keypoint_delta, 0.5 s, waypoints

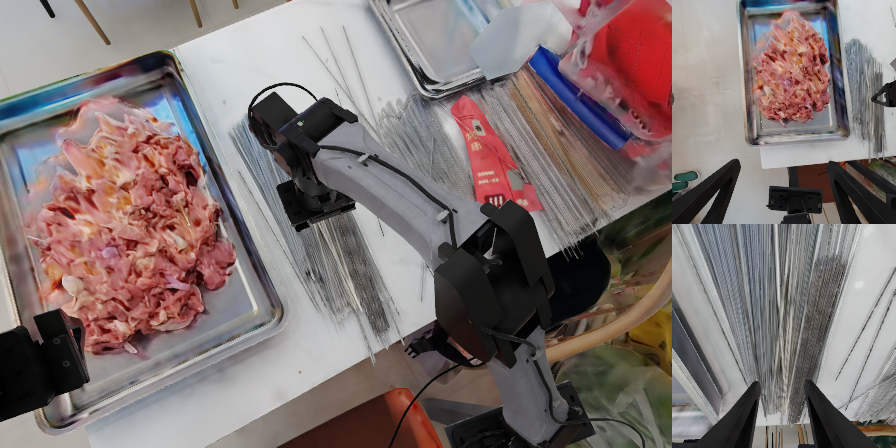R -24 687 255, -1 100 0, 92 1 39, 48. L -291 445 31, -16 89 43, 94 0 34, 92. Camera 751, 1 94 33, 100 -1 0

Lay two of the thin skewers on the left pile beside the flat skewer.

R580487553496502519501496530 L500500500504500501496500498
